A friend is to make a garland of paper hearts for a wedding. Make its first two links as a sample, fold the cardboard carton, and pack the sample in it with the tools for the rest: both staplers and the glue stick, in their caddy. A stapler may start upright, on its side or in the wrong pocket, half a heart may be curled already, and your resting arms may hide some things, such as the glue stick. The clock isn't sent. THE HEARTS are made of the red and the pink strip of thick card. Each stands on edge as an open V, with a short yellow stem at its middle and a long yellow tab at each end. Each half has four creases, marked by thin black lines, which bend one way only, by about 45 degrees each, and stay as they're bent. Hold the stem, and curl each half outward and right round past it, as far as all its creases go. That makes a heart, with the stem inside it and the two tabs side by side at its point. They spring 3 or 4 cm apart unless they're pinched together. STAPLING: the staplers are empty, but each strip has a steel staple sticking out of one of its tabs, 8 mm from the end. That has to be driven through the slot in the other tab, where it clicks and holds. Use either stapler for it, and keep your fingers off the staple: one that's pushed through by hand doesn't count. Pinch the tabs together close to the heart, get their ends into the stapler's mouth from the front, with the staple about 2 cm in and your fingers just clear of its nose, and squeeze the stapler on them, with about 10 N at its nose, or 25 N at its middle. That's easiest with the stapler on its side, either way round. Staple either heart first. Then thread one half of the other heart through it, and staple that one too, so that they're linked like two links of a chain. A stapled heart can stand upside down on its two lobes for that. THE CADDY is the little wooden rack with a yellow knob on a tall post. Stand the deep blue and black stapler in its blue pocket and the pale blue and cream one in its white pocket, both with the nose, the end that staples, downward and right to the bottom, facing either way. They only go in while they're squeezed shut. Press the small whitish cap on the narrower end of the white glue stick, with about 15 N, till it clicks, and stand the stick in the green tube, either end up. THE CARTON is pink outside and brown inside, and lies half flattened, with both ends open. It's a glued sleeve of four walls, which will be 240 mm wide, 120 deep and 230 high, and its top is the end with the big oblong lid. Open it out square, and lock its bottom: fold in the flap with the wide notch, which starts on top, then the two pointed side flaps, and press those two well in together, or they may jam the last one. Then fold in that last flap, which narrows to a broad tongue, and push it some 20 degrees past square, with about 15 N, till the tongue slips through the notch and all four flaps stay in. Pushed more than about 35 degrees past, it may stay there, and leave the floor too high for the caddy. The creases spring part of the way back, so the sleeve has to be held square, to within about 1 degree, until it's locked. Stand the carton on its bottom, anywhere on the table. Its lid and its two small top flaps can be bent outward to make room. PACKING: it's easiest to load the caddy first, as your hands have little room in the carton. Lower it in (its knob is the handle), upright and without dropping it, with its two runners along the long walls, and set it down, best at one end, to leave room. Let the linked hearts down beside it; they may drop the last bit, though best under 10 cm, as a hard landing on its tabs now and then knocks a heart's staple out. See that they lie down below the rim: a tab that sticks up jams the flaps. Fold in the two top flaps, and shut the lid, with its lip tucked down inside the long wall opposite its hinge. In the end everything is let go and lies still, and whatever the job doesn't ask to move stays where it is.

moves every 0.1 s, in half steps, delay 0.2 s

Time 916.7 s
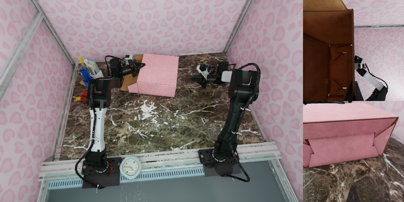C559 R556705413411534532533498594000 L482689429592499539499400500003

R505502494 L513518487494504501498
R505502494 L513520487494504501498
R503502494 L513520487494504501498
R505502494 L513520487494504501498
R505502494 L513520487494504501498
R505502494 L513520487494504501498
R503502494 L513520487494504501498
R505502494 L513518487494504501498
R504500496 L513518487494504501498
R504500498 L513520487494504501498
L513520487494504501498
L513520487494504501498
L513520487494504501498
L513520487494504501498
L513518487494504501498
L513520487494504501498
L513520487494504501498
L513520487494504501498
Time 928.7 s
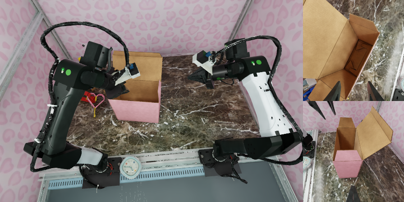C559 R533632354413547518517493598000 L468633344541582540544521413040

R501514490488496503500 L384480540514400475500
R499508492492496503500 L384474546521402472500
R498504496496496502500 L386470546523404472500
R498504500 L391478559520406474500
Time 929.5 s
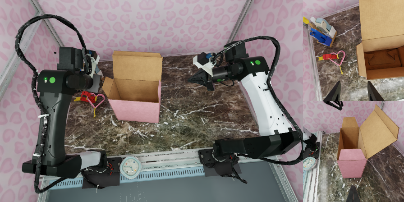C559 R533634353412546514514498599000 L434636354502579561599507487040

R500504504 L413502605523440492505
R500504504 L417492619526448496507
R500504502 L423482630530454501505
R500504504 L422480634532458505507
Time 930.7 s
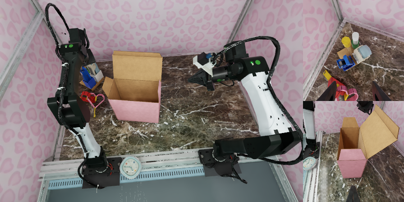C559 R533634352412546514514498599000 L401657405466577554586502551053

R500504504 L469488509510484505500
R500504504 L476486496506488505500
R500504504 L478484496506490505500
L480472498509490507500
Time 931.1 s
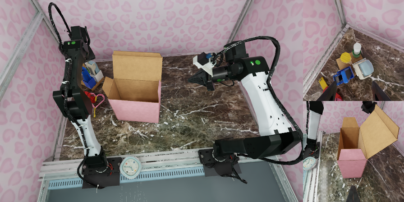C559 R533634353412546514514498599000 L398660412462576553582501558053

L480474500510490505500
L480474500510492505500
L482474500510492505500
L482474500510492505500
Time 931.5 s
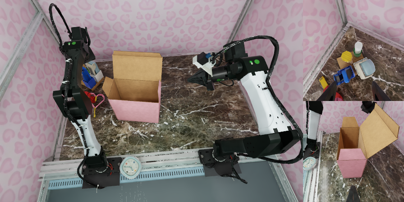C559 R533634353412546513514499599000 L397661412461576552581501559053

L482474500510492505500
L482474500510492505500
L482474500510492505500
L482474500510492505500
L482474500510494505500
L486476501508496505500
L494478501506498503500
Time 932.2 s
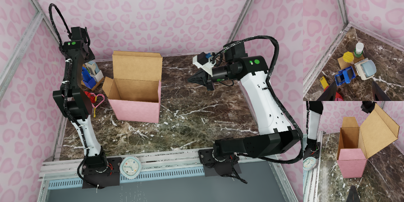C559 R533634353412546513514499599000 L396660412460576552580501560053

L498480500506498503500
L500480500506500503500
L500480500506500503500
L500480502
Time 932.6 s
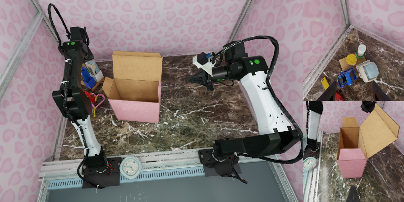C559 R533634353412546513514499599000 L395660412458575552579502561053

L500480500
L502480500
L502480500
L502482500
L502480500
L502482500
L490480517510498501500
L479478534516498503500
L472490544516498503500
L468510549512498501500
L472526546508500501500
L478526542506502501500
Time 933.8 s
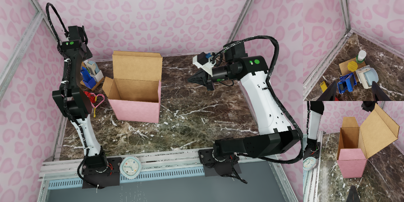C559 R533634353412546513514499599000 L392659415457572554578500563053

L489514535506504501500
L496508528504504500500
L498506524504506500500
L498506520504506500500
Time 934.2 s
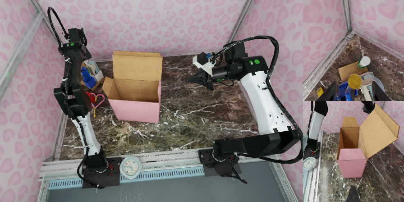C559 R533634353412546513514499599000 L388665418455572553576500564053

L498506518502506500500
L501514514
L503522510498506498500
L505524510496506498500
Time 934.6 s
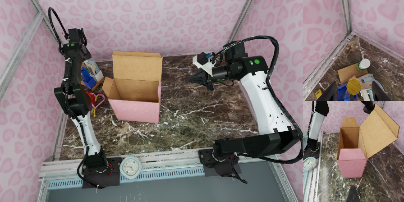C559 R533634353412546513514499599000 L387665420455572554576500565053

L505520508496506498500
L505516508498506498500
L505512508498506498500
L505512508498506498500
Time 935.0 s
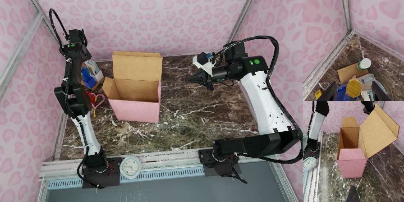C559 R533634353412546513514499599000 L387667420455572553576500565053

L505510508498506498500
L505510508498506498500
L505510508498506498500
L505510508498506498500
L505510508498506498500
L505508508
L503500506
L502494504
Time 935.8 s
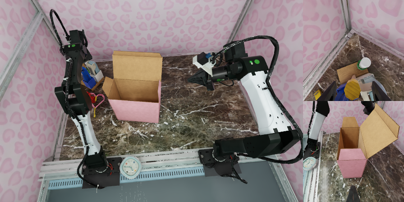C559 R533634353412546513514499599000 L388669420456573552577500564053

L500488502
L500488502
L500488502
L500488502
L500488502
L500490502
L500490502
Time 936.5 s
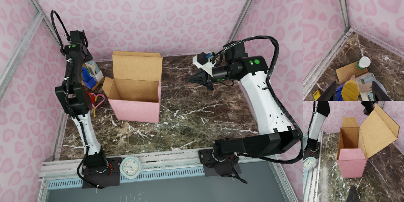C559 R533634353412546513514499599000 L388670420457574552578500563053

L500492502
L500492502
L500496500
L500496500
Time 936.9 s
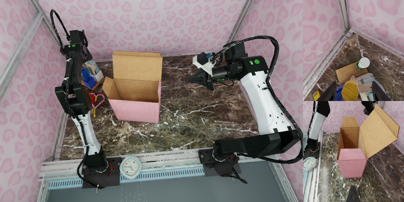C559 R533634353412546513514499599000 L388669421457573553578500563053

L500496500
L500496500
L500496500
L500496500
L500496500
L500496500
L500496500
L500496500
L500496500
L500496500
L500496500
L500496500
L500496500
L500496500
L500496500
L500496500
hold
hold
hold
hold
hold
L500496500
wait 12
L498496502502500502460
L498494504504498502460
L498494502504498502466
L500494504504498502480
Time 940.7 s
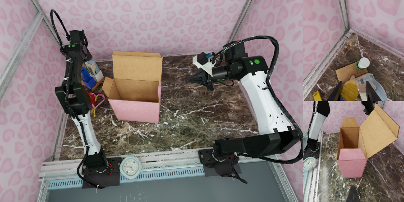C559 R533634353412546513514499599000 L388669421457573553578500563028

L500494504504498502480
L500494504504498502480
L500494504
L498494504
L498494502
L496494502
L496494502
L496494502
L498494502
L498494502
L496494502
L501454494510498503490
L503414484518498506490
L506382480524498506490
L508350479530498507490
L505358484529498509490
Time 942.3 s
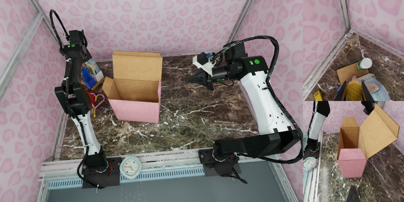C559 R533634353412546513514499599000 L387668420457573553578500563021

L507368491527498508490
L507390491524496506490
L510386483524496506490
L512376477526496506490
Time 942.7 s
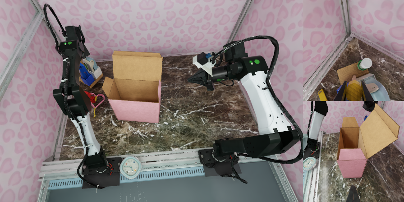C559 R533634353412546513514499599000 L388659418456570556578498563021

L513360471529496509490
L511340467535496509490
L508352473535496509490
L511354465535496509490
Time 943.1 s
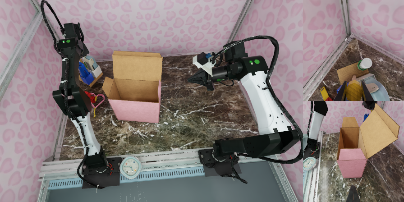C559 R533634353412546513514499599000 L389654416456570557578498562021

L516362457531496509490
L523356448533494509490
L525346440537494509490
L526342430539500509490
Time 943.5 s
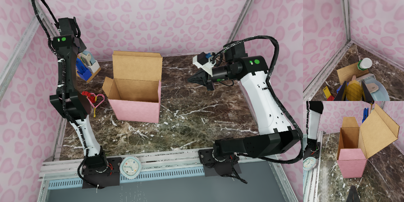C559 R533634353412546513514499599000 L391642412455564562578495562021

L527344422541506510490
L527354414539516511490
L533360415539526513490
L537372425539536513490
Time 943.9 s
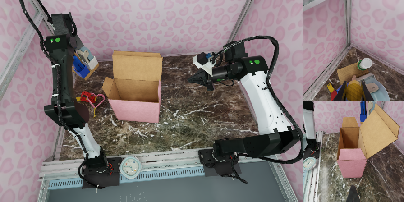C559 R533634353412546513514499599000 L395627401454558568579492561021

L536380433539540513490
L529392448537536513490
L530396452535538515490
L536398453535542515490
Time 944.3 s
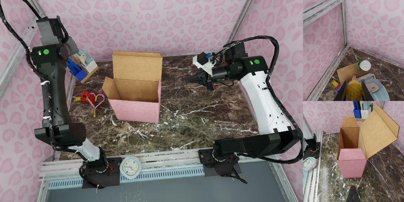C559 R533634353412546513514499599000 L400617385463552577587491548021

L536402455533542515490
L546386436536546519490
L553374420538552521490
L560384413534554523490
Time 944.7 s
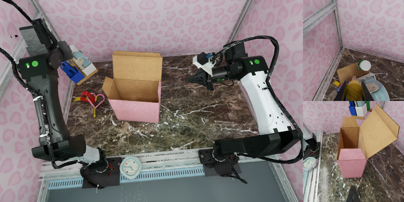C559 R533634353412546513514499599000 L402610376474547584594492534021

L564394415530554523490
L566402429528552523490
L563418441523558518490
L557436445517564515490
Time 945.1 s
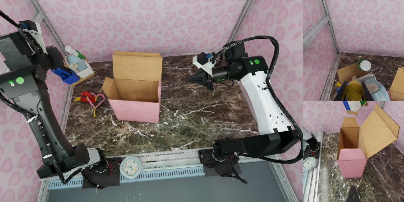C559 R533634353412546513514499599000 L405601361486540591599497516021

L571442444515566515490
L589450449513568513490
L587464467511558509490
L597474474510556501490
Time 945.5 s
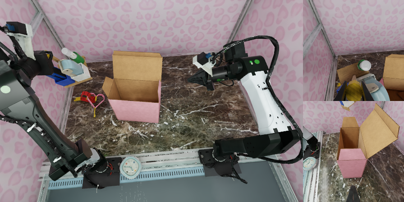C559 R533634353412546513514499599000 L408594351500537593600503499021

L598484478504552496490
L604478479508546497490
L610468479512542499490
L613462476516536499490
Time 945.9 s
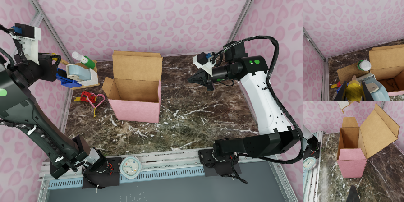C559 R533634353412546513514499599000 L419592346518538591598504479021

L580460479516522499490
L571462492512514495490
L567462512510510495490
L554464525510508495490
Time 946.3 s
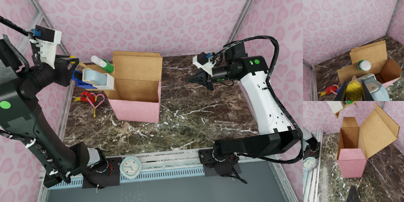C559 R533634353412546513514499599000 L436590340533537587593505462021

L549460542513500491490
L545454560513492491490
L543450562517494491490
L549458564513492489490
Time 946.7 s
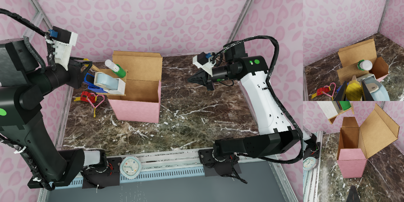C559 R533634353412546513514499599000 L448592339541542581589502454021

L551466561511488491490
L555476555509490493490
L551482555507490493490
L530478551509488491490
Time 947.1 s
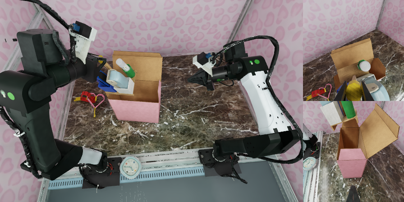C559 R533634353412546513514499599000 L457595345541548578588501453021

L520480546509488493490
L518482542509492493490
L521486536509496493490
L523488534507498493490
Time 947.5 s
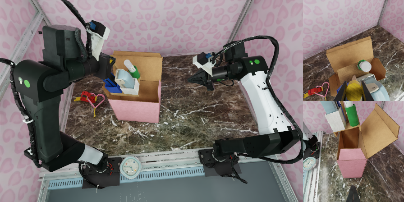C559 R533634353412546513514499599000 L462599349537553576590501456021

L523488532507500493490
L523482530509500491490
L522482528509502493490
L522486528507502493490
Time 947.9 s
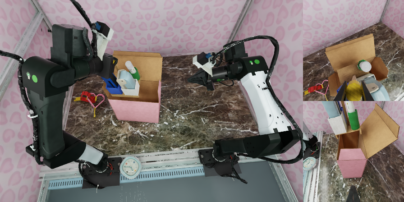C559 R533634353412546513514499599000 L462602351535557575590501457021

L522488528507502493490
L522488526507502493490
L520484522509502493490
L518480522511502491490
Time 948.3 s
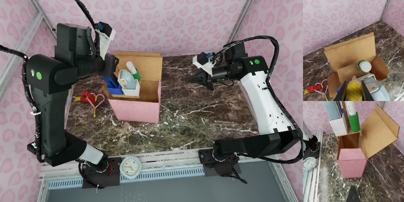C559 R533634353412546513514499599000 L463604352534559573590501457021

L518478520511502491490
L518474520511502491490
L517464517515502489490
L517464517515502489490
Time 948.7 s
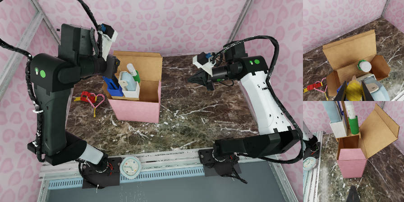C559 R533634353412546513514499599000 L463606353533561572590501457021

L517466517515502489490
L517466517515502489490
L517466517515502489490
L517466517515502489490
L517466517515502489490
L517466517515502489490
L515468515513502491490
L513474511511500493490
L509478509509500493490
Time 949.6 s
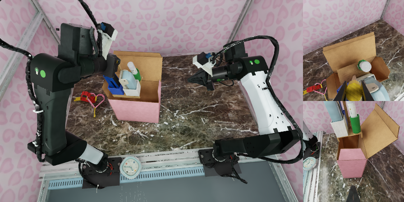C559 R533634353412546513514499599000 L464604354534559573590501457021

L509480509506500495490
L505482510508500495490
L505482510508500495490
L503486508506500497490
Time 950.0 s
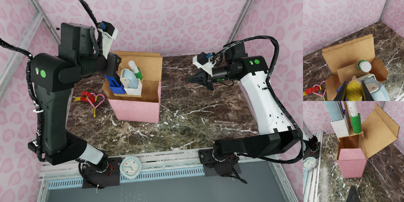C559 R533634353412546513514499599000 L465604354535558574590500457021

L503484506506500495490
L503482506506500495490
L503482506506500495490
L503482506506500495490
L503482506506500495490
L503482506506500497490
L501484506506500497490
L501490506
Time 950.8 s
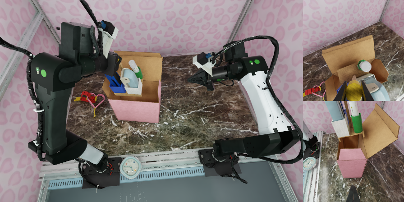C559 R533634353412546513514499599000 L465603354535557574590500457021

L502494504
L502494504
L502494504
L502494504
L504494504
L502494504
L502494504
L502494504
L502494504
L502494504
L501502510500500500490
L503508514498498502490
L504514518496498502490
L504520518494500503490
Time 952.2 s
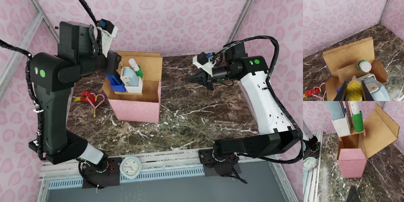C559 R533634353412546513514499599000 L465602355536556575590500457021

L502522518492498503490
L502524518490498503490
L502526518490500505490
L501528516488500505490
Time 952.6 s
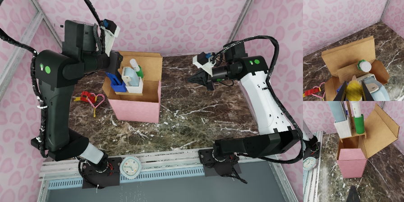C559 R533634353412546513514499599000 L466605357534559573590500457021

L501530510487500507490
L501530506487500507490
L502536502485500507490
L502542502485500509490
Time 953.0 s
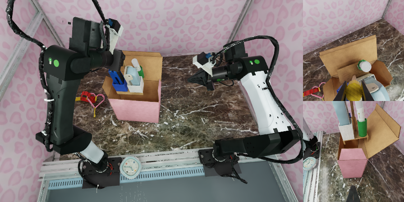C559 R533634353412546513514499599000 L467607361533562571591500458021

L502548502483500509490
L502556504483500509490
L500562502485500507490
L500562500488500505490
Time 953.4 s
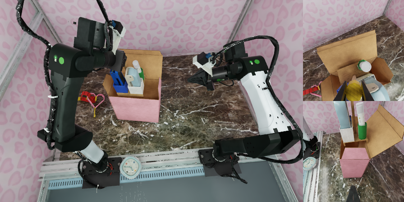C559 R533634353412546513514499599000 L468611363532565569591500458021

L497554494
L495544492502500500490
L491548493
L488556495504502498490
